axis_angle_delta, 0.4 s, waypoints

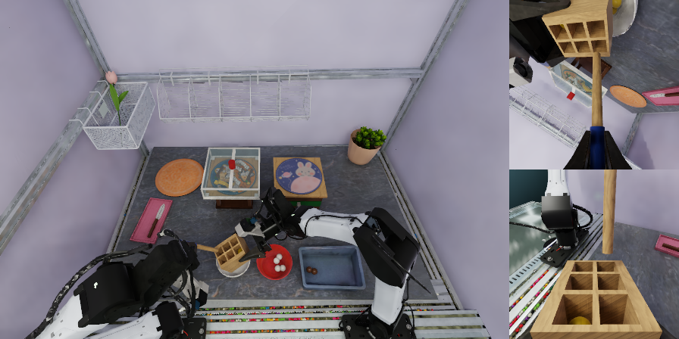R 195 107 146, -41 85 -32, 90 43 -1, 70. L 150 218 265, 72 -21 -67, -22 83 -51, 13. Camera -113 52 887, 64 0 -77, -2 -100 -1

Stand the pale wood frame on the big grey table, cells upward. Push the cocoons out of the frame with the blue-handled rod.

right position: 0.1 2.1 0.0; rotation: -0.92 -0.03 -0.39 0.2; gripper: 4.6
left position: 0.2 -1.2 1.6; rotation: 0.89 0.45 0.08 1.6; gripper: 0.0
